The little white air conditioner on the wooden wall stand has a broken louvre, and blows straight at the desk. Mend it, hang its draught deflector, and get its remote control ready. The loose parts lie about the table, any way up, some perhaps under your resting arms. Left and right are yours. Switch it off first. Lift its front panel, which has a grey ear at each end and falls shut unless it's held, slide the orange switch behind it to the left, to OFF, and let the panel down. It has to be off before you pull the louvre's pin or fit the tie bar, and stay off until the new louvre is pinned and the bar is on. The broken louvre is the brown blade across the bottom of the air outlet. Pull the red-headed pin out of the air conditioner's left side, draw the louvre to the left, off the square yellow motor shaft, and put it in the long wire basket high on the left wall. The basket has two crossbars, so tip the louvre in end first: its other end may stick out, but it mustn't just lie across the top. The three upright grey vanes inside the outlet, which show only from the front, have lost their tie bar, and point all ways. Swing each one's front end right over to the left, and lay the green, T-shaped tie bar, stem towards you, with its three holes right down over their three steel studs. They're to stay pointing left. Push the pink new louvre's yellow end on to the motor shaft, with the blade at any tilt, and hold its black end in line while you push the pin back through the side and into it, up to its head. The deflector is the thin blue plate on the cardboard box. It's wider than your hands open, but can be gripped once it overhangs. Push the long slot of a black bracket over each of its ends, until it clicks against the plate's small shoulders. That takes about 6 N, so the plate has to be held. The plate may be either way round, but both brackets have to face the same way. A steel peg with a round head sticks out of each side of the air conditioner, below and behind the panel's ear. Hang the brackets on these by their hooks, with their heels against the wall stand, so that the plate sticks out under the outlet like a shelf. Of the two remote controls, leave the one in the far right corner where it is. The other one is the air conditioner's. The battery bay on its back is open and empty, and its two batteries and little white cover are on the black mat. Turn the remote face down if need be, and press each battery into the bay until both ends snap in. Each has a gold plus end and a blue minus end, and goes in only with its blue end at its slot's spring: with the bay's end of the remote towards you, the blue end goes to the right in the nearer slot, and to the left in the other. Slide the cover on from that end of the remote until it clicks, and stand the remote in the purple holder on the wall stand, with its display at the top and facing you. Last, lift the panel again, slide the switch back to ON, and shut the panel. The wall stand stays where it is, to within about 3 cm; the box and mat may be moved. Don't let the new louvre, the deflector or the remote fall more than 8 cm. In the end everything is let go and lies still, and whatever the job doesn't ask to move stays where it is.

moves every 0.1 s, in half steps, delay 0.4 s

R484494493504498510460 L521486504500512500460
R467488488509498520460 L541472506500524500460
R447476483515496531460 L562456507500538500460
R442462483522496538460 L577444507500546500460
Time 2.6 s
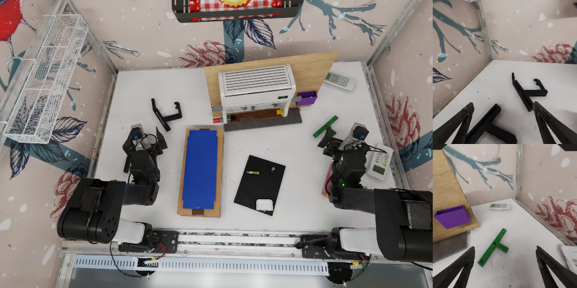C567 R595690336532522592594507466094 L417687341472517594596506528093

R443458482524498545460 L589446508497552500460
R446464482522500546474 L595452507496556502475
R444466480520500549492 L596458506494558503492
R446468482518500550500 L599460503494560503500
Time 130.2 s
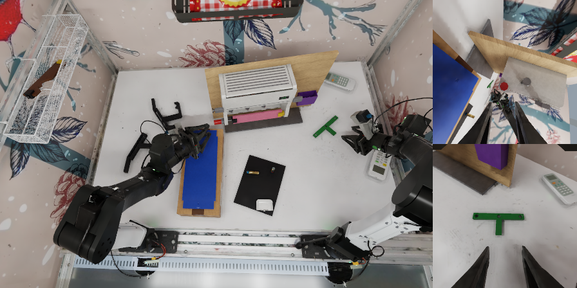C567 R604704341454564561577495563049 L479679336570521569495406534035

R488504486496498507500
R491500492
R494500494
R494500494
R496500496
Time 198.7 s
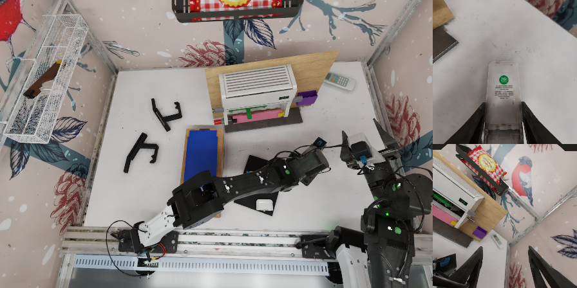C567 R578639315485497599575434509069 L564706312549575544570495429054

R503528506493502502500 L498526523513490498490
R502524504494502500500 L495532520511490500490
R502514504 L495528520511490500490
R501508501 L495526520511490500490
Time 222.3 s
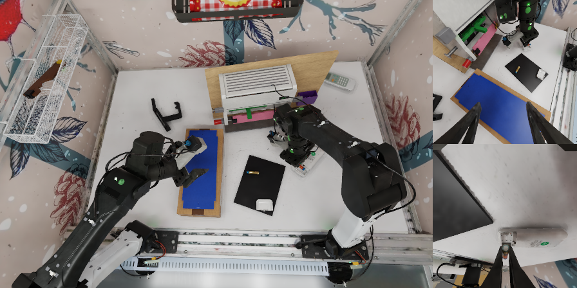C567 R556705312519597482570500572010 L475665304568564537548500412071

R514494486493496493500
R514494486493496493500
R514494486493498493500
R514494486493498493500
R514494486493498493500
R512494484493498493500
R512494484493498493500
R514498483491500492500
R515502478488502489500
R511508483488504492500
R505510486491504495500
R505506489493502496500
R503506491496502499500
R501508493
R500512494497502500500
R498514496
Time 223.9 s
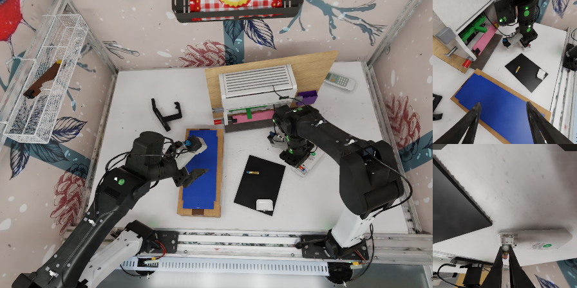C567 R556707311520596480571500570010 L475665304568564537548500412071

R503508491
R507502487493500496500
R507500484493500496500
R508498486493500496500
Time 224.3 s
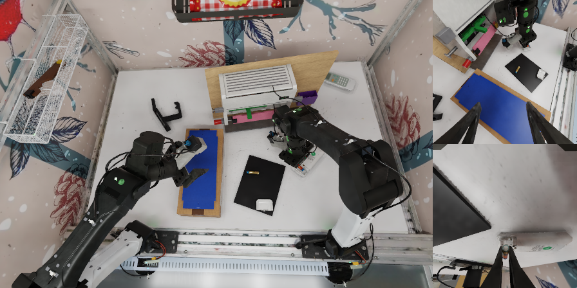C567 R556708312519596481572500570010 L475665304568564537548500412071

R507498484493500496500
R507498484493500496500
R507498484493500496500
R507498484493498496500
R507498484493498496500
R507498484493498496500
R507498484493498496500
R507498484491498497500
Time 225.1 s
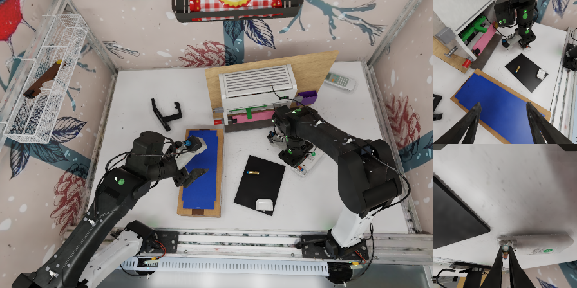C567 R556709312519596481572499569010 L475665304568564537548500412071

R505498486493500499500
R507498487494500497500
R505498489494500497500
R507498490494500497500
R504498490
R504498490
R504498490
R505498491
R504498490
R504498493
R503498494
R503498494
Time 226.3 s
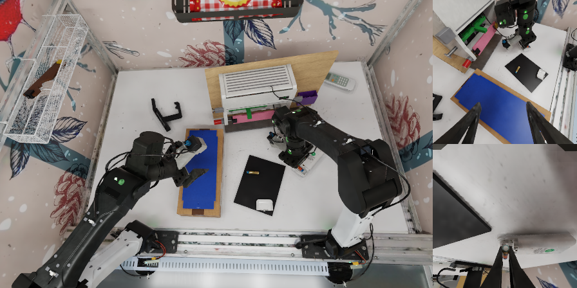C567 R556709311520596480572500569010 L475665304568564537548500412071

R503498494
R503498494
R503498494
R503498494
R504498496
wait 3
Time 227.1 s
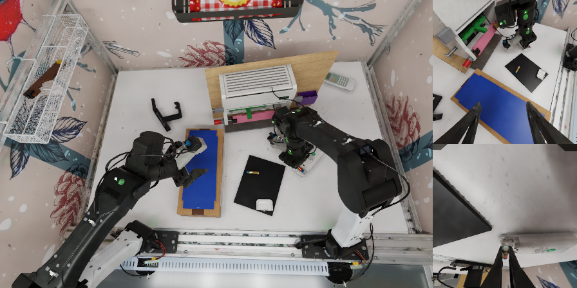C567 R556709311520596479572500569010 L475665304568564537548500412071

hold
R501500501501496501500
R502498504503494500500
R503498503503492500500
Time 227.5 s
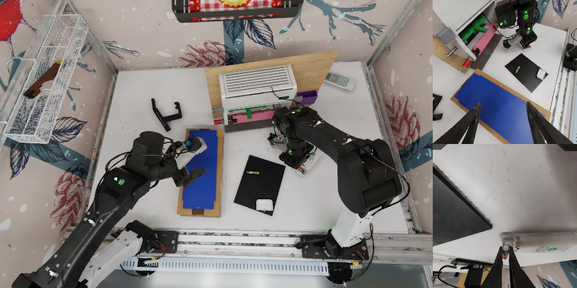C567 R556709310520595478572501569010 L475665304568564537548500412071

R503500503503492500500
R503500500503490500500
R504500501504490498500
R501500501504492498500
R500500503504494498500
R499498507506496500500
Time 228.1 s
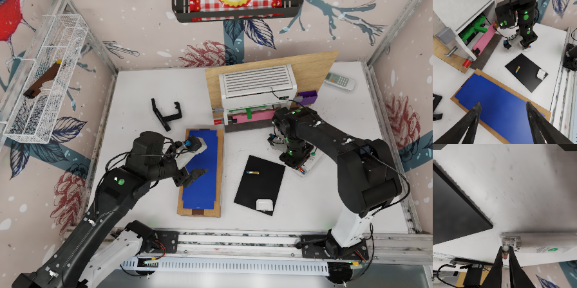C567 R557709310521595477571501571010 L475665304568564537548500412071

R499498507506496500500
R499498507506496500500
R500498508506496500500
R500498508506496500500
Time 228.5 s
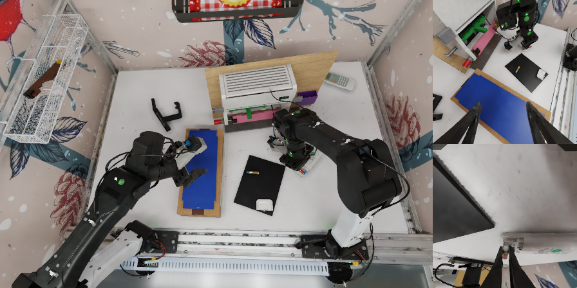C567 R557710309522595477570502572010 L475665304568564537548500412071

R500498508506496500500
R500498508506496500500
R500498508506496500500
R499498507
R499498504
R499496504
R499496504
R499496504
R499496504
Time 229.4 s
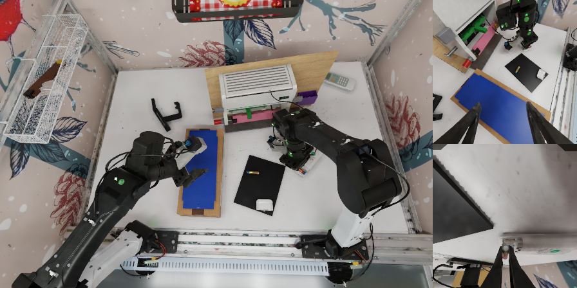C567 R557710309523595478569501573010 L475665304568564537548500412071

R499496504
R499496504
R499496504
R499496504
R499496504
R499496504
R499496501
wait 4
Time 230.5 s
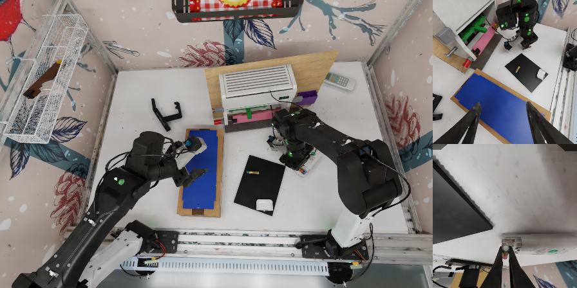C567 R557710310522595479568500573010 L475665304568564537548500412071

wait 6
R500494500497500500514
R499490501500500500513
R499486501500500500509
R497480506
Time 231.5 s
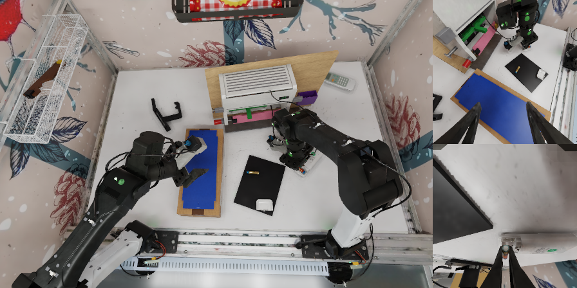C567 R557709310522595480568500573010 L475665304568564537548500412071

R497474506
R497470509501498501500
R500472503500488503500
R503478497497478503500
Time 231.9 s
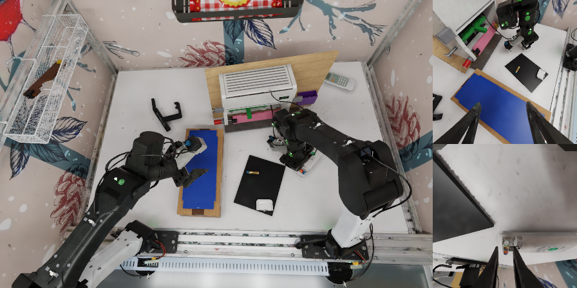C567 R557709309522595479568500573022 L475665304568564537548500412071

R503482500499466507500
R502488504499456510500
R503492503500450511500
R502496504500446511500
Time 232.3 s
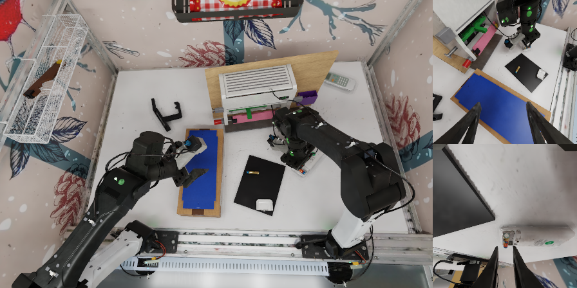C567 R557705309522595480566501576022 L475665304568564537548500412071

R502496507500446511500
R503496511502446513500
R500498511500446514500
R500498508500444514500
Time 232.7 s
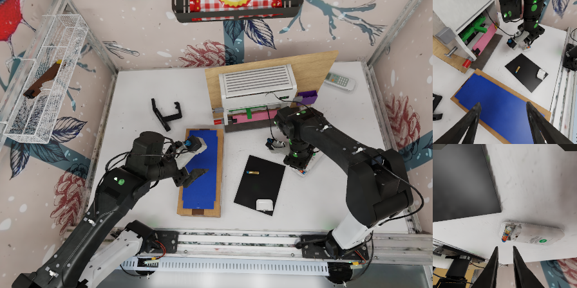C567 R558703308521596484548504588022 L475665304568564537548500412071

R497500509500444514500
R497500509502444516500
R499502510502444516500
R499504513500444517500
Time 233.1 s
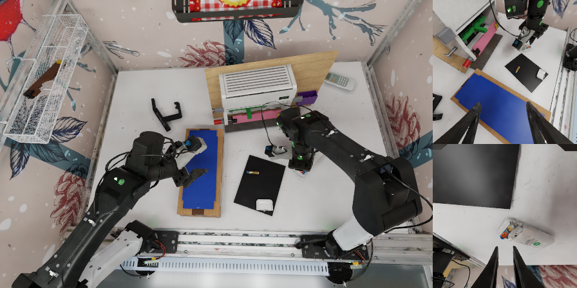C567 R558701308519598489522506597022 L475665304568564537548500412071

R497508511500446517500
R495512511500446517500
R495512509500444517500
R495512511500444517500
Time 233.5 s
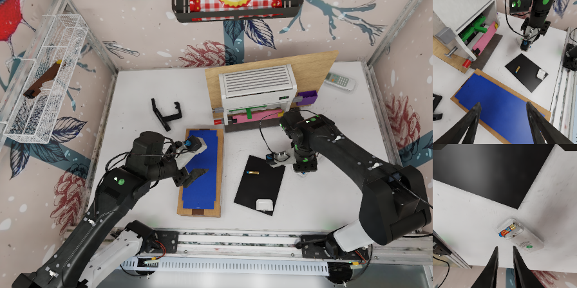C567 R559700308516598494495507600022 L475665304568564537548500412071

R495510511502444518500
R495510511502446518500
R493510510502448518500
R492510512502450516500
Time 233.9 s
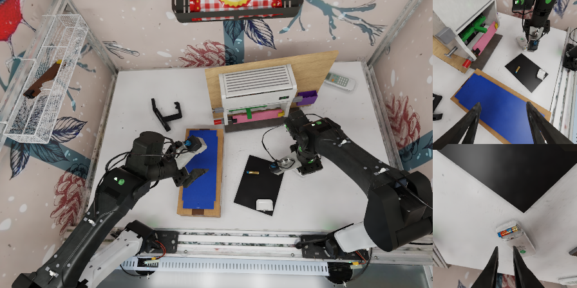C567 R559701307512599496468507595022 L475665304568564537548500412071

R492510512502458516500
R493508510502464513500
R495508509502472513500
R495506509502476510500
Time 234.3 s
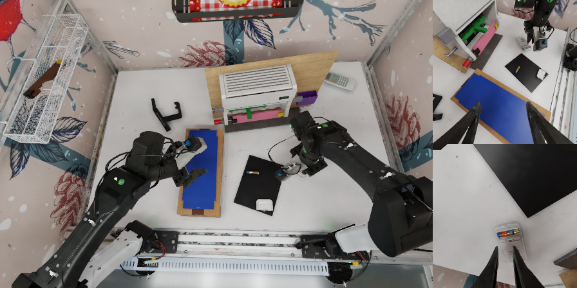C567 R559702307506600498445505583022 L475665304568564537548500412071

R495506509502482510500
R495506509502486507500
R495506509502492507500
R495504509502496504500
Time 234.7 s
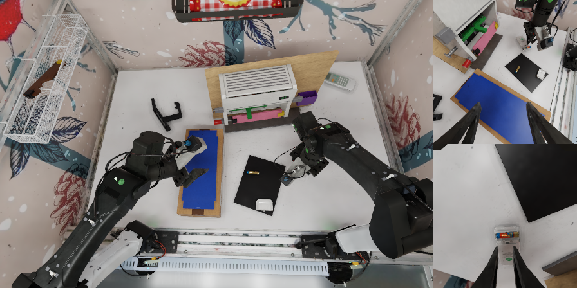C567 R559703307502600498432503573022 L475665304568564537548500412071

R496504507
R496504507
R496504507
R496504507
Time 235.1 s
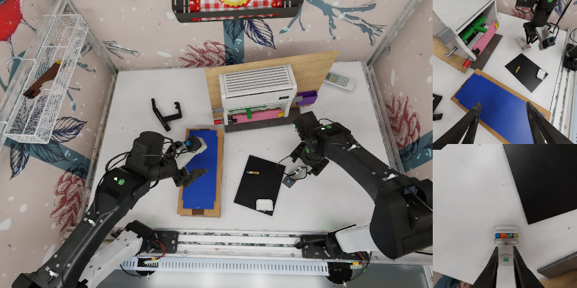C567 R559703308502600499428502569022 L475665304568564537548500412071

R496504507
R496504507
R496504504
R499504501
R499504501
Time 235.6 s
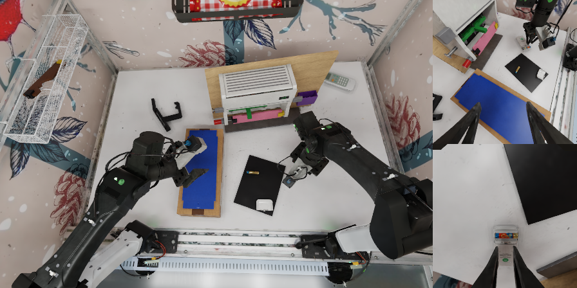C567 R559703308501600499427501569022 L475665304568564537548500412071

R500504500
R500504500
R501504501
R500504500
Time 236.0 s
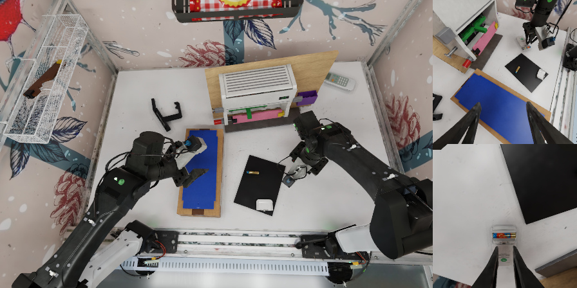C567 R558703308500600500427500569022 L475665304568564537548500412071

R500504500
R500504500
R500504500
R500504500
R501512499497506500500
R504518498497510500500
R504516498497510500500
R503518500497510500500
R503520503499512499500
R504524501499514499500
R506524500499514499500
R504516501499510499500
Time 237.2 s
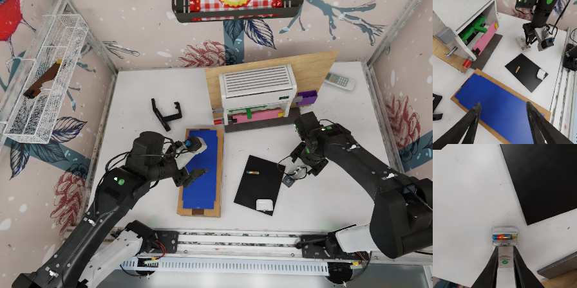C567 R559704308500600500429500571022 L475665304568564537548500412071

R503508503500506500500
R502506504
R501504501
R503506500
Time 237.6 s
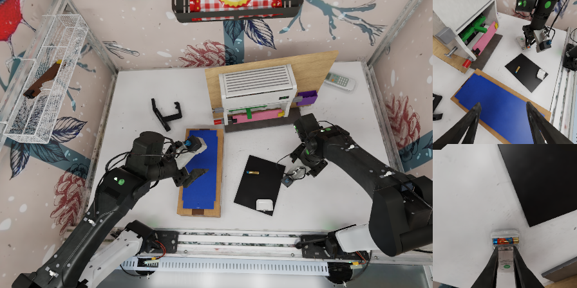C567 R559707308500600500432500574022 L475665304568564537548500412071

R501506499
R501506499
R501504499
R501504499
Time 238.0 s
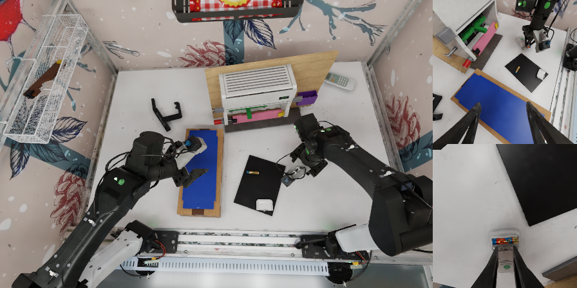C567 R559707309499600500433499574022 L475665304568564537548500412071

R501504499
R501504499
R501504499
R501504499
R501504499
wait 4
R500504500
R500510500
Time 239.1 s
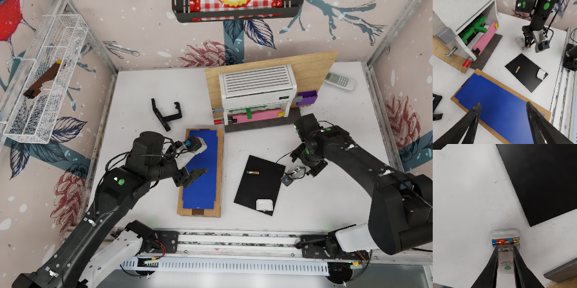C567 R560707309500600500434500575022 L475665304568564537548500412071

R500514500
R499514501
R499514501
R499514501
R499514501
R500514500499500499500
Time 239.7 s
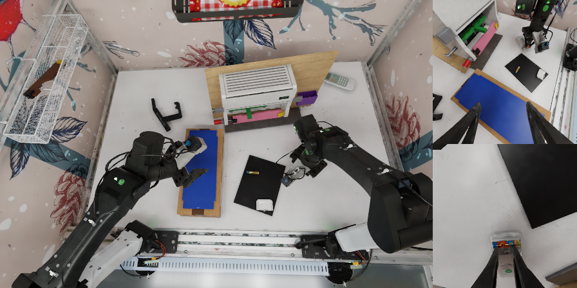C567 R560709308500600499434501575022 L475665304568564537548500412071

R500510500
R500510497
R500510497
R501510499
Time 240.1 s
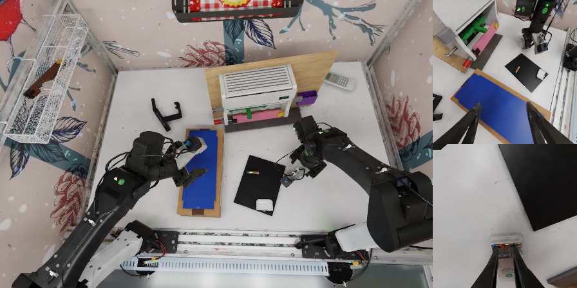C567 R560710308500600499434501575022 L475665304568564537548500412071

R500510497
R500510497
R500510497
R500510497
R501510499
R501508499
R501508499
R501508499
R501508499
R501508499
R501508499
R500484503500500500540
R497460509503500500540
R494440506503502500531
R490418507503506500510
R486418506504516501505
R482426499504526501500
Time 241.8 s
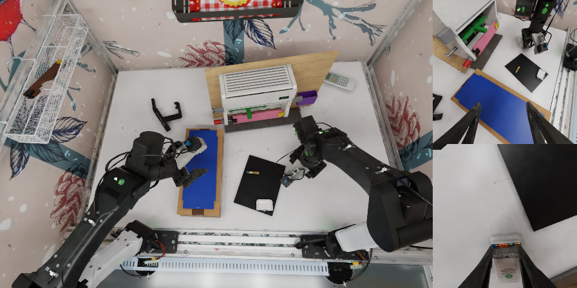C567 R560710308500600499434501575061 L475665304568564537548500412071

R476448494501538501500
R472460492500546500500
R469464498501552501500
R469464501503554500500
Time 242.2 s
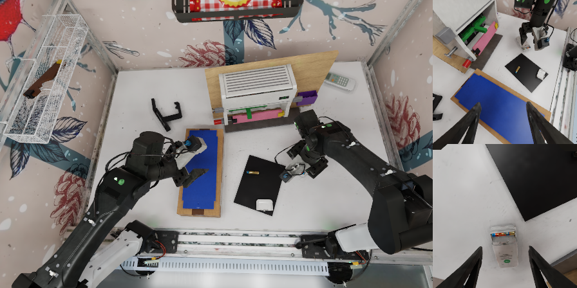C567 R558702309500600499441501581071 L475665304568564537548500412071

R468466502503556500500
R468470502503558500500
R468472502501558501500
R469472504501558501500
